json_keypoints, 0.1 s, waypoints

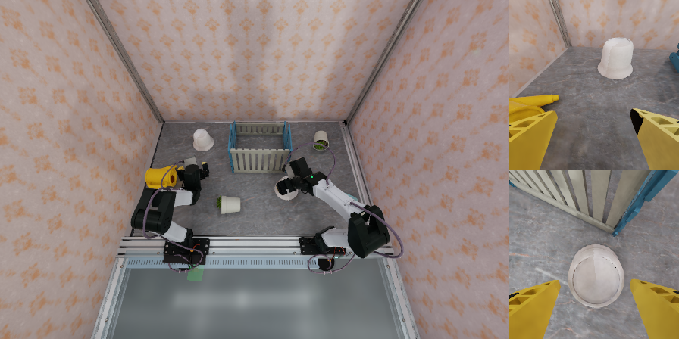R 274 -168 93, 42 22 -88, 45 -89 -1, 93. L 376 315 79, 87 28 -41, 29 -96 -5, 93. Camera -160 -4 985, 50 0 -87, 0 -100 -1
{"right": {"points": [223.8, -194.3, 198.6, 248.1, -117.9, 92.9, 299.1, -218.7, 92.2]}, "left": {"points": [271.8, 281.2, 128.7, 392.0, 261.0, 76.3, 359.6, 369.1, 82.3]}}

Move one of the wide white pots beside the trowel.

{"right": {"points": [227.4, -192.4, 183.7, 254.5, -115.9, 78.9, 304.6, -217.2, 78.7]}, "left": {"points": [271.8, 281.3, 128.8, 392.0, 261.0, 76.4, 359.7, 369.2, 82.4]}}
